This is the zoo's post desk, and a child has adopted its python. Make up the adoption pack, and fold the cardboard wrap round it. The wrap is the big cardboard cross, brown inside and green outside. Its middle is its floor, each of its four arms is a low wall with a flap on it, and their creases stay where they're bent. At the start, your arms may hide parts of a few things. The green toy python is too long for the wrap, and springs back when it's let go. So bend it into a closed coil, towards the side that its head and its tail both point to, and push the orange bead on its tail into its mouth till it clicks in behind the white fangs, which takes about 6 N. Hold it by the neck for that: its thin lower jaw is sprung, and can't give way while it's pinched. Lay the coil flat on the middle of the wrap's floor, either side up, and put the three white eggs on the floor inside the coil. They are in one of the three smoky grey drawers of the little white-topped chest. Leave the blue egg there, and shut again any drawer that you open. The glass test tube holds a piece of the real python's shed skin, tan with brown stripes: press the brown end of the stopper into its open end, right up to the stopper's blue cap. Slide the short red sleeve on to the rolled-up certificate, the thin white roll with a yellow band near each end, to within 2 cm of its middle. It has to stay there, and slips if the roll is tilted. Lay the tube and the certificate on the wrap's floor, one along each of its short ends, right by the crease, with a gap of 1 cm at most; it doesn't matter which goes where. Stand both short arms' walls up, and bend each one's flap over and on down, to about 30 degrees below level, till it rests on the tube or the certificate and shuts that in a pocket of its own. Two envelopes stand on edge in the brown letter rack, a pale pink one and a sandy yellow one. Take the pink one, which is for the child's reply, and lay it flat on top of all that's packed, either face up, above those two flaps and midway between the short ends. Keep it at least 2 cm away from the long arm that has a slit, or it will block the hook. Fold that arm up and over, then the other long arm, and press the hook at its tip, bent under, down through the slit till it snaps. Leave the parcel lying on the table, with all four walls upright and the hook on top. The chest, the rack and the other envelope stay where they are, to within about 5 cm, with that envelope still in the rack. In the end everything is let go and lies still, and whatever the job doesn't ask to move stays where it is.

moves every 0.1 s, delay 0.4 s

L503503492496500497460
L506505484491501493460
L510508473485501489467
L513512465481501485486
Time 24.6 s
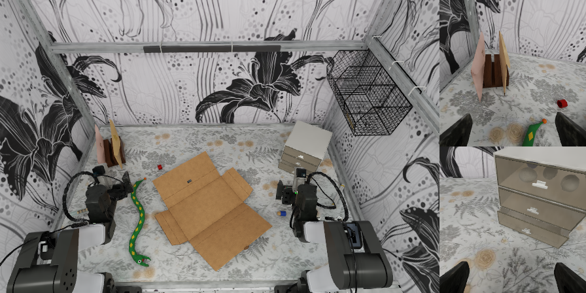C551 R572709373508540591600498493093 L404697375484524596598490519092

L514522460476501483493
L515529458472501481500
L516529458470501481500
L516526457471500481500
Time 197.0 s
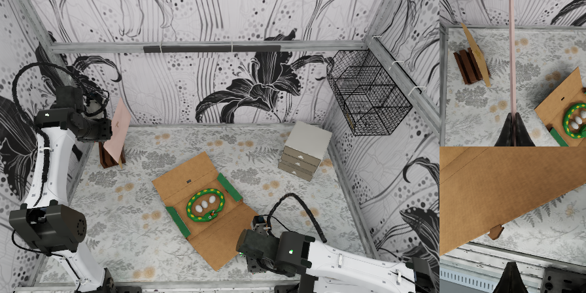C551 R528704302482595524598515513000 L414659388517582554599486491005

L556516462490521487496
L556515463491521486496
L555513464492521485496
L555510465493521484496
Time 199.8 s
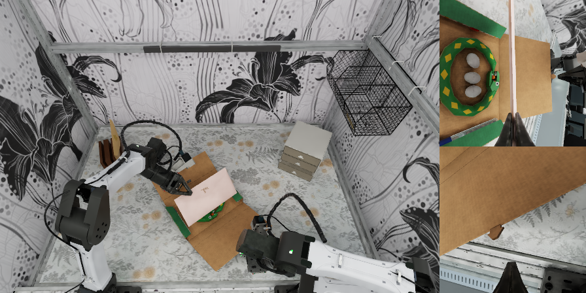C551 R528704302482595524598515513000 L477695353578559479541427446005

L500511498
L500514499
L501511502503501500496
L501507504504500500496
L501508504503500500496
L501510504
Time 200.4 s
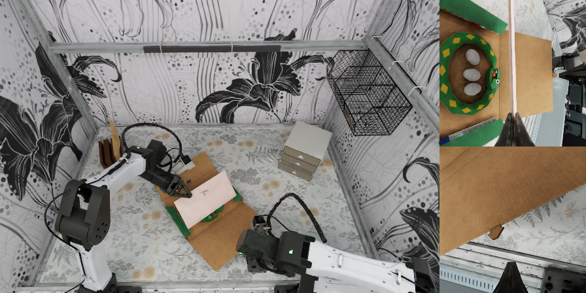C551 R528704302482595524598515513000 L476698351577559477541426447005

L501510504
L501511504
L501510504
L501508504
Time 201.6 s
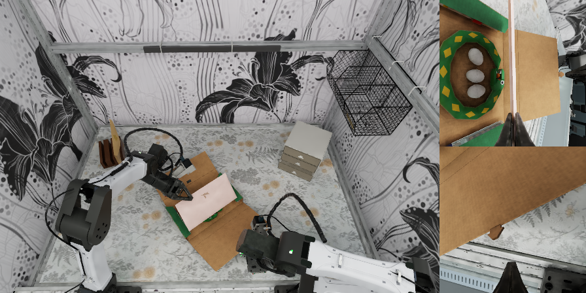C551 R528704302482595524598515513000 L477701351578559479540427444005

hold
hold
hold
hold
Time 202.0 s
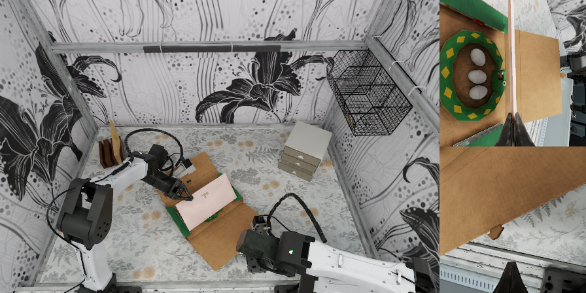C551 R528704302482595524598515513000 L477702352578559479540427445005

hold
L500500500500500500522
L500500500500500500522
L500499500500500500515
hold
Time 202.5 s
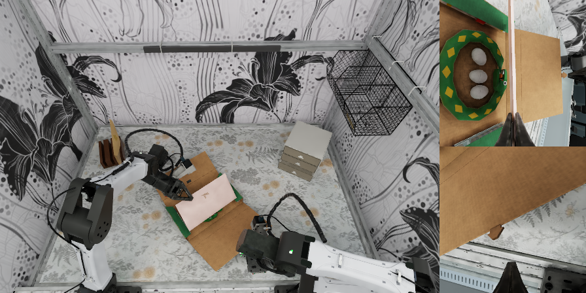C551 R528704302482595524598515513000 L477703352578559479541427445005

hold
hold
L498507503
L495515507
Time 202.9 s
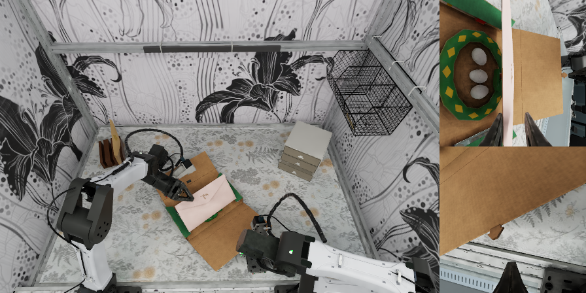C551 R528704302482595524598515513000 L477703352578560479541427445025

L493522510
L492525512
L490523514503501499500
L490520514504501499500
L493513512505501499500
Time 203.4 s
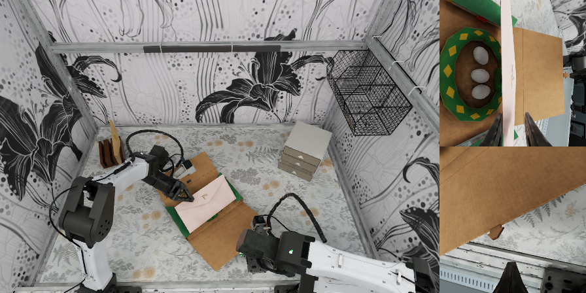C551 R528704302482595524598515513000 L477707352577560477541426447025

L494508512505501498500
L494505512505501498500
L494506513505501498500
L495503512504501498500
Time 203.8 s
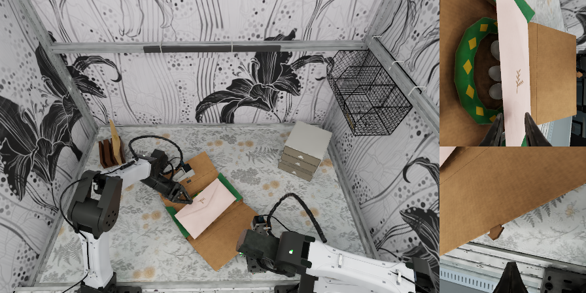C551 R528704302482595524598515513000 L474715354577560476542425448025

L495499513505501498500
L495495513505500498500
L493494513504500499500
L492495513
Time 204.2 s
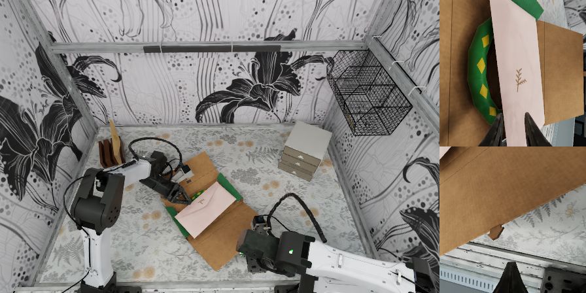C551 R528704302482595524598515513000 L473718356577560476542426448025

L493496510
L494497506
L496498502
L497497503
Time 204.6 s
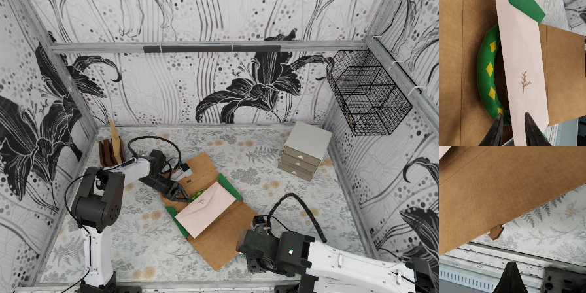C551 R528704302482595524598515513000 L472717359577560478541427445025

L497497503
L497497503
L497498503
L498499502
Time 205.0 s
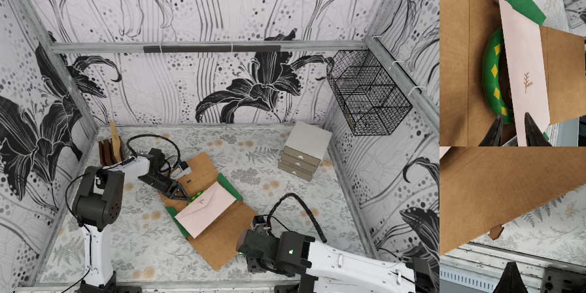C551 R528704302482595524598515513000 L471717360577560478541427445025

hold
hold
hold
L498486503500500500540
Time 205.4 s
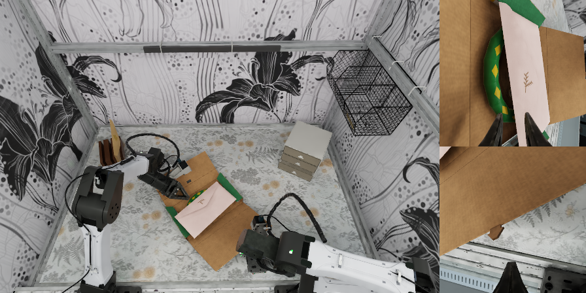C551 R528704302482595524598515513000 L471716360577560479541427444025

L496472506500500500540
L497466506496496504530
L500468501491493508511
L504479493485489512506
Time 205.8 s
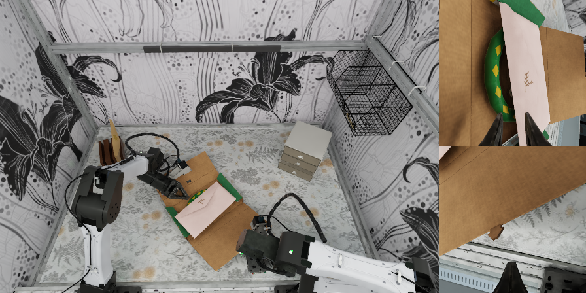C551 R528704302482595524598515513000 L471716360577560478541427444045

L508486490483487515500
L511489488484485516500
L514489489485484517500
L513488492486482517500
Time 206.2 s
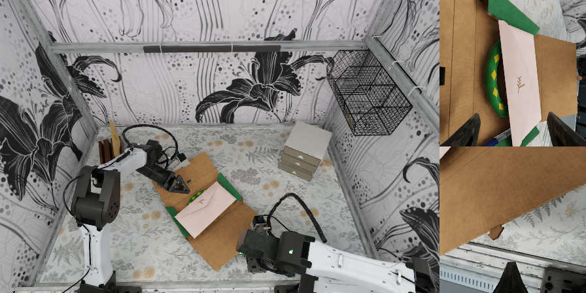C551 R528704302482595524598515513000 L469709364575563479547427450075

L512489494487481517500
L511489495488480517500
L511489495489479517500
L512488496490479517500
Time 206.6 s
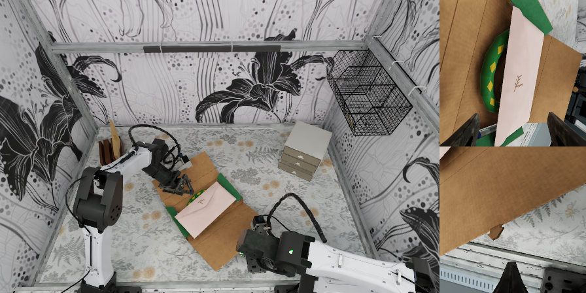C551 R528704302482595524598515513000 L473710360567570476564429470075

L512488496491478517500
L512488496491478517500
L511489495491477518500
L510489495492476517500
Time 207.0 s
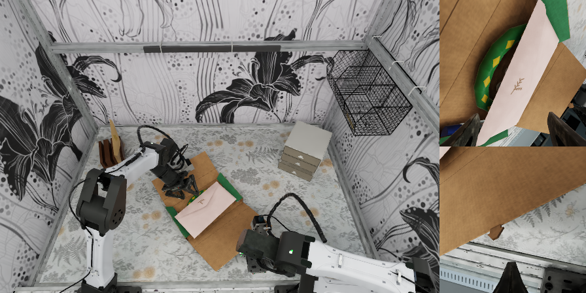C551 R528704302482595524598515513000 L476711358558578476579439492075

L510491495492476518500
L509493494492476518500
L509492495493475518500
L509496494493475518500
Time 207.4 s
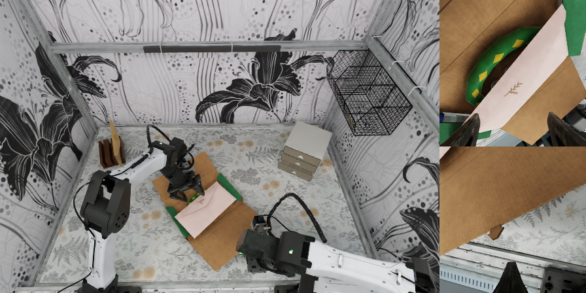C551 R528704302482595524598515513000 L480711357548585477588453512075

L507500492492474519500
L507502492492474519500
L506505492492473519500
L506507492492473519500
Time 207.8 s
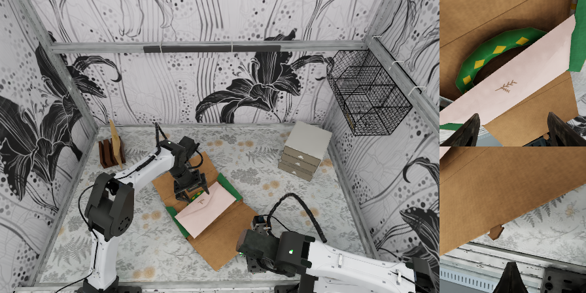C551 R528704302482595524598515513000 L484709356539590480589469533075

L506507491493473519500
L503516493495478516500
L500526494497483513500
L498529496498488509500
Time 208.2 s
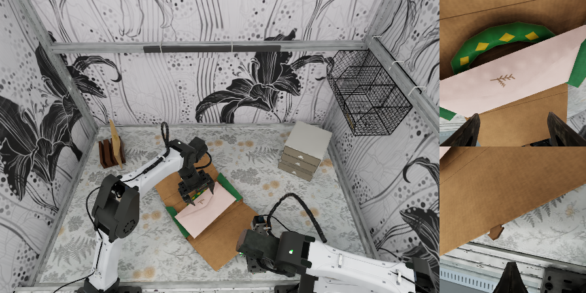C551 R528704302482595524598515513000 L488709354529594481583485553075

L497530498499492506500
L498526500500494504500
L500522500501496503500
L501515500501497502500
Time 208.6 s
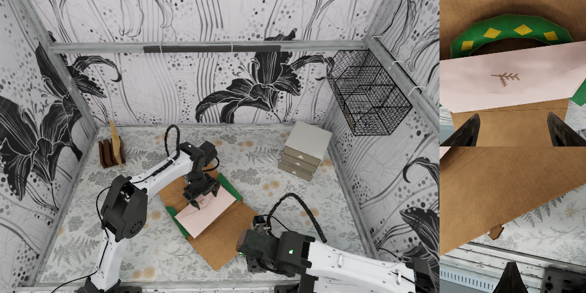C551 R528704302482595524598515513000 L489713352521596481575497566075

L501511499501497502500
L500508499501499502500
L500508500
L500508500501501503500
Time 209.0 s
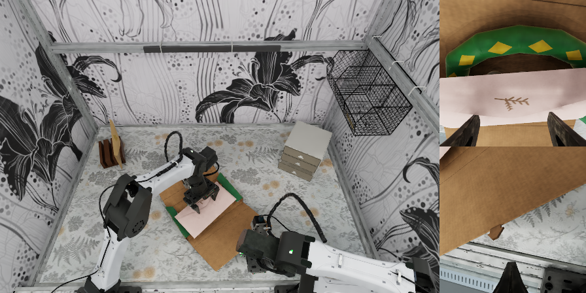C551 R528704302482595524598515513000 L489719352520596481574499568075

L501508501501502503500
L501508502501502503500
L501508503501503502500
L500508502501503502500
L500508502501502502500
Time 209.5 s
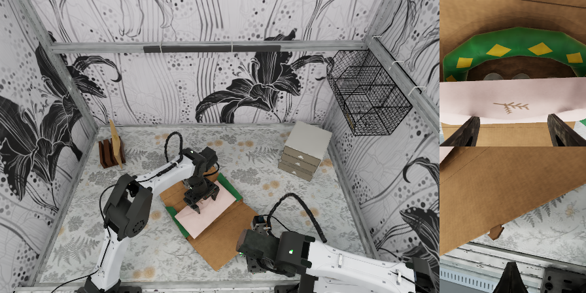C551 R528704302482595524598515513000 L489719352520596480573499568075

L500508501
L500507501
L500508501
L500507501
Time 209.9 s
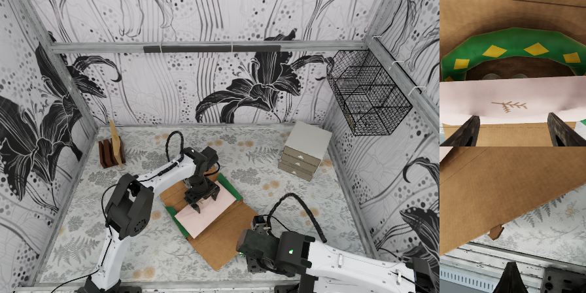C551 R528704302482595524598515513000 L489719353519596480575499566075

L500507501
L499507502
L499507502
L499507502
L499507503
L499507503
L499507503
L499507503502501502500
L499507504502502502500
L499507505502503502500
L499507506502504502500
L499506505502504502500
L499506505501504502500
L499506505501504501500
L499506506502505501500
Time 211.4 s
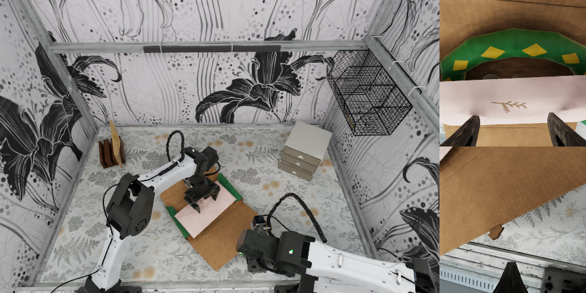C551 R528704302482595524598515513000 L489719353518596479576500565075

L500506505502505501500
L500506505502505501500
L500505505502504501500
L500505505502503500500
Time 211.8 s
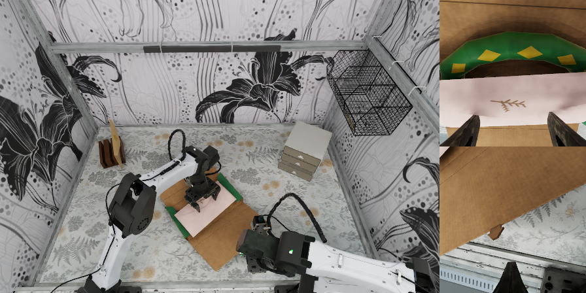C551 R528704302482595524598515513000 L489719353517596478578501563075

L500505504
L500505504
L500505503
L500505503
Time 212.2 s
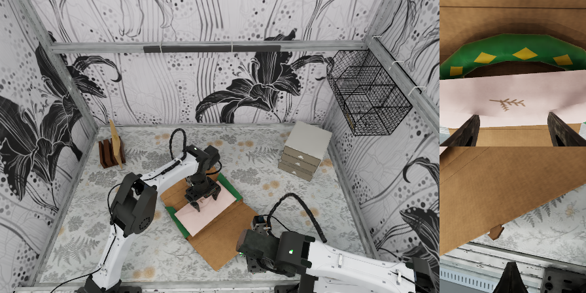C551 R528704302482595524598515513000 L489719354516596478579501561075

L500505503
L500505503
L500505503
L500505503
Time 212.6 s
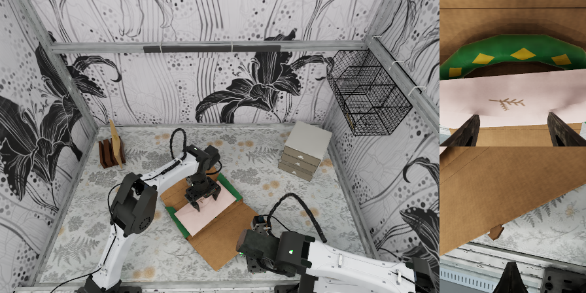C551 R528704302482595524598515513000 L489719354516596478580501560075

L500505503
L500505503
L500505503
L500495503501500500460
L500485503501500500460
L501472502501500500460
L500459499500499500463
L493449503502501495473
L487445507504503491500
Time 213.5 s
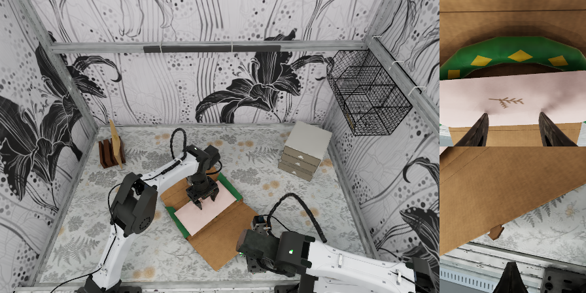C551 R528704302482595524598515513000 L490720355515597479581500559036

L479449514507506487500
L478445522511507482500
L482441526515509478500
L486443526517511476500
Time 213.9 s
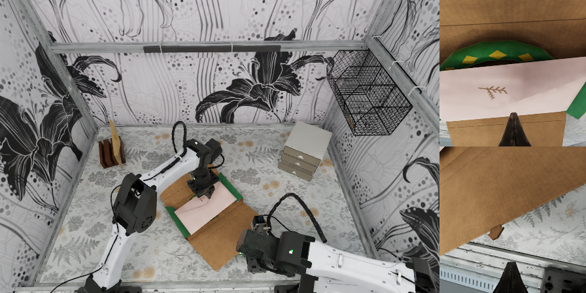C551 R528704302482595524598515513000 L490714360516597484583496556000

L490447527518512476500
L491449527519512476500
L491448528520512477500
L491445528522512477500
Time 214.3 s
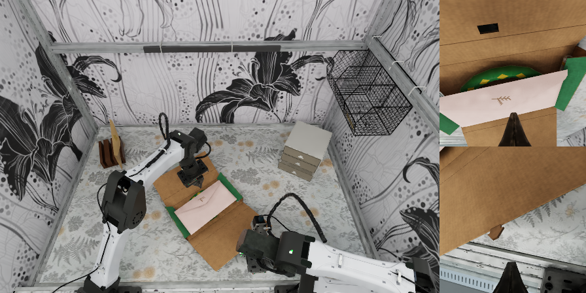C551 R528704302482595524598515513000 L482706370528596494584479549000

L492442528523512477500
L492441528524512477500
L492441528525512477500
L491442528526512477500
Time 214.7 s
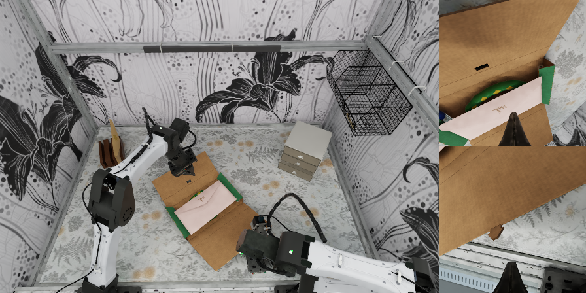C551 R528704302482595524598515513000 L476702381542591504584459537000

L487447528526512477500
L484452530526513476500
L479473524521513478500
L476496518515513480500
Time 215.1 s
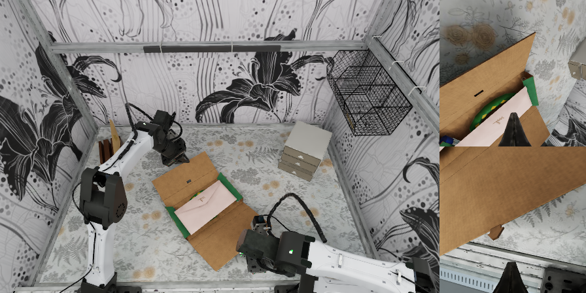C551 R528704302482595524598515513000 L470697393556581516578441521000

L479525504503512486500
L482542493494511490500
L486543484490509493500
L487539480488508494500
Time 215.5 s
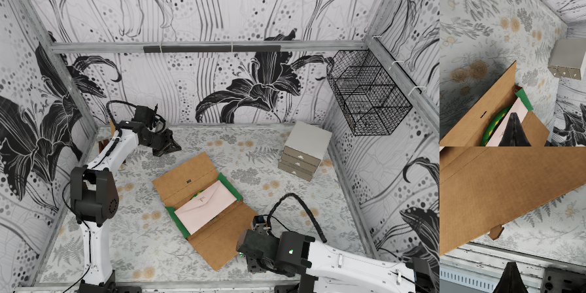C551 R528704302482595524598515513000 L461693403570567526569427502000

L488526481490506494500
L490517484491504494500
L495497490495503493500
L500482495499502493500
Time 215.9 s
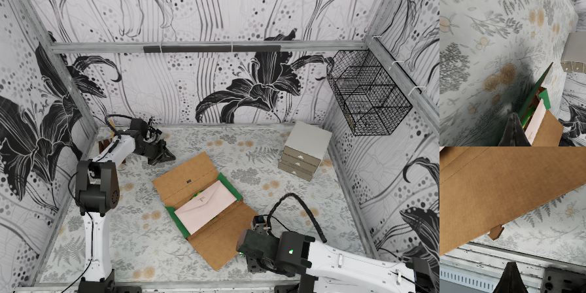C551 R528704302482595524598515513000 L454715402572568514568427505000

L503473499501501492500
L503470501502500492500
L503471501501500492500
L503471501501499492500
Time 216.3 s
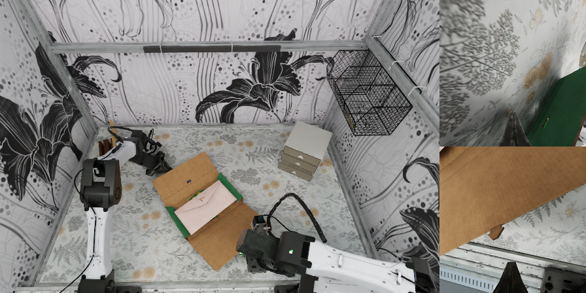C551 R528704302482595524598515513000 L450727398572570505569428510000

L503474501501499493500
L503479500501499495500
L503481500502500497500
L503484501
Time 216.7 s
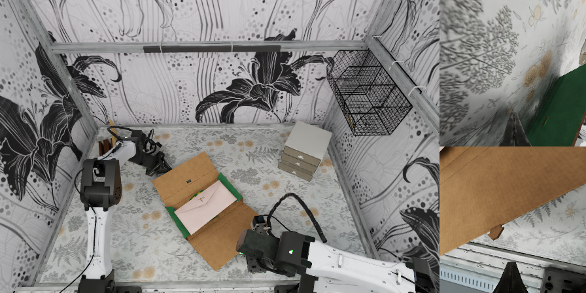C551 R528704302482595524598515513000 L451725398573568505567427509000

L502487502
L501493502
hold
L500503500
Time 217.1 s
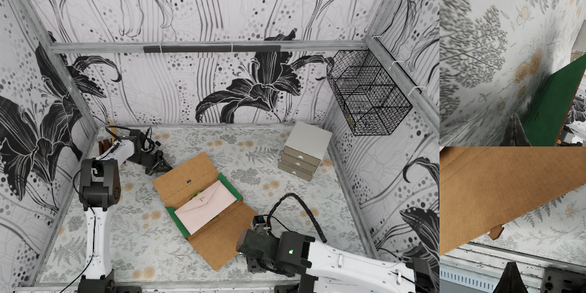C551 R528704302482595524598515513000 L451722398576565505564424509000

L500503500
L500503500
L500503500
L500503500
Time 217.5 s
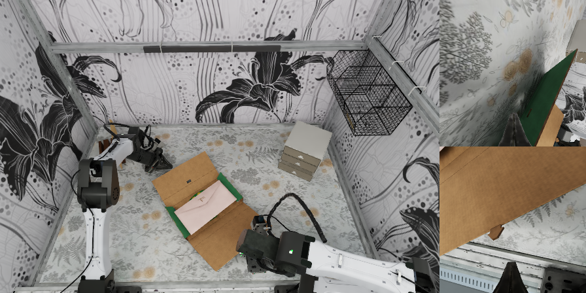C551 R528704302482595524598515513000 L451719398577564506564423508000

L500503500
L500503500
L500503500
L500503500
R497502503 L500503500
R495504507 L500503500
R490506512 L500503500
R486507516 L500502499
R485500516 L500502499
R484491514500497502500 L500502499
R483487513501497503500
R484489511501497503500
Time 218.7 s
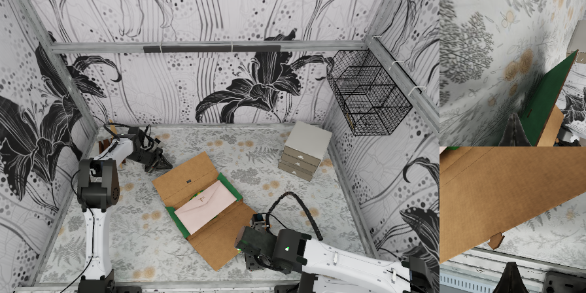C551 R527705305484596524598514511000 L451719398576565506564424508000

R487497509
R488502509
R490501507 L507503498
R492499504 L513504497
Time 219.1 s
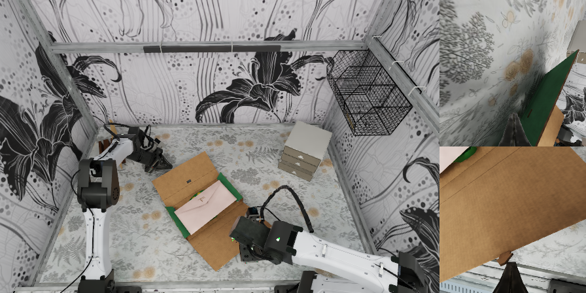C551 R523704309484596525598514512000 L451719398576565506564424508000

R502495490 L518510497
R512493476 L521511499
R514498477 L519495496
R514507484 L515480493501499502500
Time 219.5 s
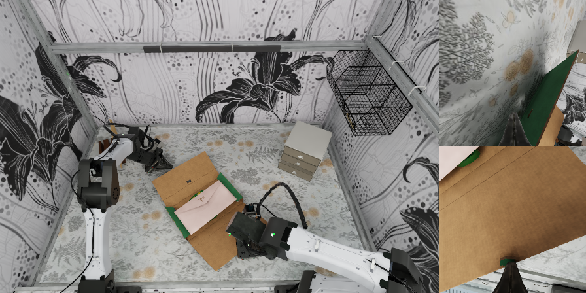C551 R522705311484596524598513512000 L452720398576565506564424508000

R511516494498503496500 L513466488501499503500
R507517496498502496500 L512456486502499503500
R501518501 L519450477501499504500
R497519505 L523450468499499505500
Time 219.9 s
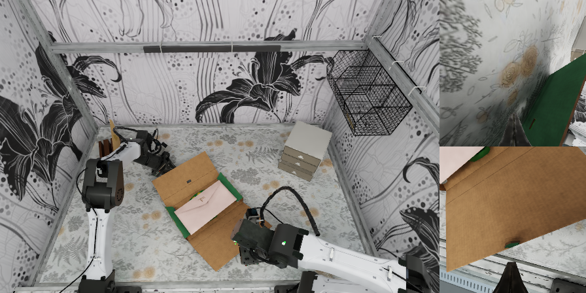C551 R524702306478594525597518515000 L458724396576565504565425509000

R494515508 L527457460497499506500
R494509508 L529463457497499506500
R495504506 L528473456496499507500
R497502503 L528481456496498507500
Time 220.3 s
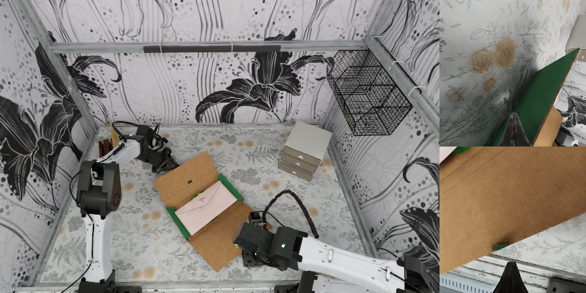C551 R525707306482596523598515513000 L462710391572569508568427507000

R498502501 L524492462496497507500
R499503500 L520499467497497507500
R499503500 L516506475498497507500
R500503499 L514511478499497507500
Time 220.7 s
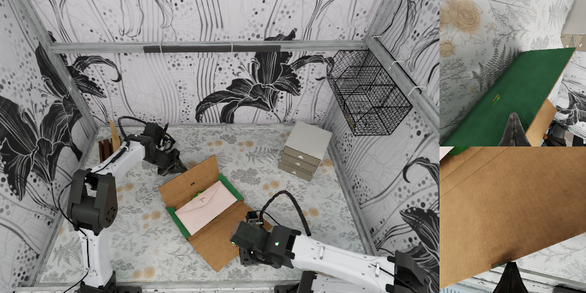C551 R524709308482595524598515512000 L473700378567574506573432506000

R500502499 L513514480499497508500
L513515481499498508500
L512516483500498508500
L511518484500498507500
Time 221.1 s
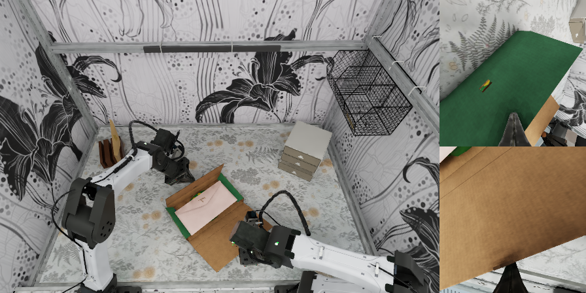C551 R523709308482595524598515513000 L479702368562578504578438508000

L510521485501498507500
L509523486500498507500
L507525489500498505500
L505527492500498503500
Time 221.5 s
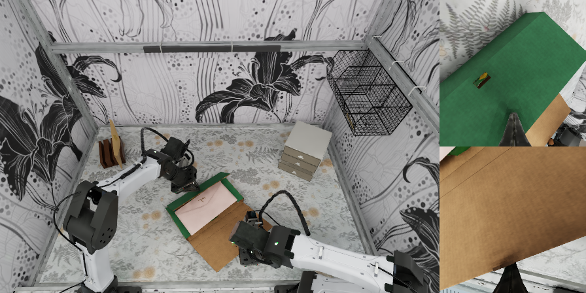C551 R523709308482595524598515513000 L484707362555583503583445509000

L502521496500498502500
L500515498
L500510499
L500509499
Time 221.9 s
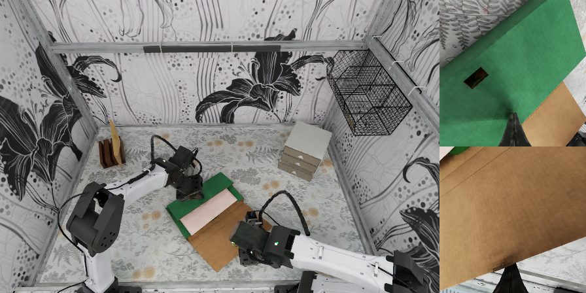C551 R523709308482595524598515513000 L487714358551586504585449509000

L499509499
L499509499
L499509498
L499508498
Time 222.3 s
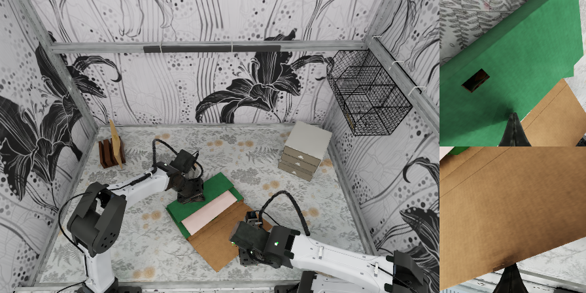C551 R523709308482595524598515513000 L487715358551586505585449509000

L499507498
L498505499
L498503499
L499501499
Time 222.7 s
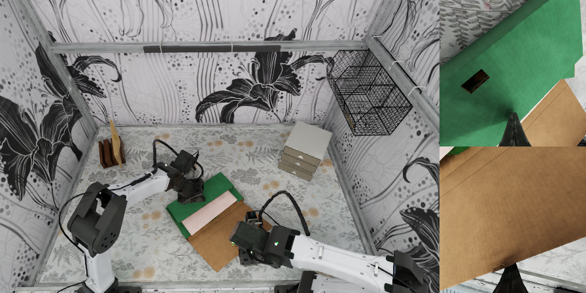C551 R523709308482595524598515513000 L487716358551586505585449510000

L499501499
L499501499
L499501499
L499501499
